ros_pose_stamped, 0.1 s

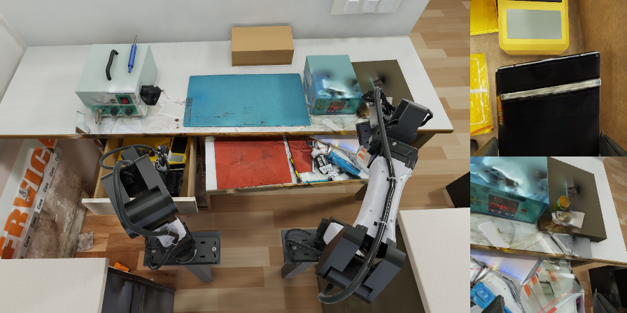R 288 -347 225, 76 -27 -59, -1 -92 40, 68. L 239 278 -14, 42 -17 -89, -17 -98 11, 77. Camera -162 43 871, 48 1 -87, -2 -100 -2
right_pose: {position: {x: 0.2883, y: -0.3468, z: 0.2247}, orientation: {x: 0.889, y: 0.082, z: 0.410, w: 0.187}}
right_gripper: {position: 0.0678}
left_pose: {position: {x: 0.2389, y: 0.2776, z: -0.0143}, orientation: {x: 0.970, y: -0.068, z: 0.219, w: 0.074}}
left_gripper: {position: 0.0772}

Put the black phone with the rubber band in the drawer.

right_pose: {position: {x: 0.2883, y: -0.3467, z: 0.2248}, orientation: {x: 0.889, y: 0.082, z: 0.411, w: 0.188}}
right_gripper: {position: 0.0684}
left_pose: {position: {x: 0.2386, y: 0.2763, z: -0.0198}, orientation: {x: 0.971, y: -0.067, z: 0.219, w: 0.070}}
left_gripper: {position: 0.0640}
